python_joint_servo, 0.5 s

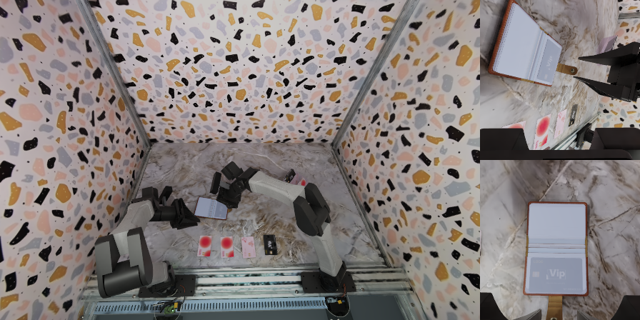R joints 47 125 102 -42 -17 -32, 315 72 61, 7 49 -87, 99 -12 0, 42. L joints 16 78 41 -48 56 -8, 201 209 114, 27 -79 -55, 20 -52 83, 22. Camera -133 61 883, 66 -4 -75, -3 -100 3
right.servo_j([0.823, 2.183, 1.789, -0.742, -0.293, -0.564])
right.gripper.move(0.042)
left.servo_j([0.271, 1.362, 0.719, -0.838, 0.982, -0.132])
left.gripper.move(0.022)

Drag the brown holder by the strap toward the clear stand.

right.servo_j([0.828, 2.209, 1.707, -0.655, -0.292, -0.544])
